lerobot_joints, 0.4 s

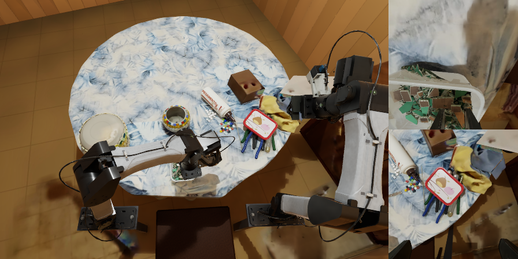R joints -12 77 98 -85 -7 -12, 272 -346 303, 46 3 -89, 3 -100 -2, 92. L joints -63 105 78 -62 0 14, 154 11 72, 0 -1 -100, -97 -22 0, 22. Camera -88 17 867, 46 -3 -89, -2 -100 2
{"right_j1.pos": -12.2, "right_j2.pos": 76.7, "right_j3.pos": 98.1, "right_j4.pos": -84.7, "right_j5.pos": -7.1, "right_j6.pos": -11.5, "right_grip.pos": 100, "left_j1.pos": -62.7, "left_j2.pos": 104.8, "left_j3.pos": 77.9, "left_j4.pos": -62.4, "left_j5.pos": 0.2, "left_j6.pos": 14.4, "left_grip.pos": 23}

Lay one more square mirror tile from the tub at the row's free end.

{"right_j1.pos": -12.2, "right_j2.pos": 76.7, "right_j3.pos": 98.1, "right_j4.pos": -84.7, "right_j5.pos": -7.1, "right_j6.pos": -11.5, "right_grip.pos": 100, "left_j1.pos": -62.9, "left_j2.pos": 105.1, "left_j3.pos": 76.0, "left_j4.pos": -61.9, "left_j5.pos": 0.0, "left_j6.pos": 14.4, "left_grip.pos": 23}
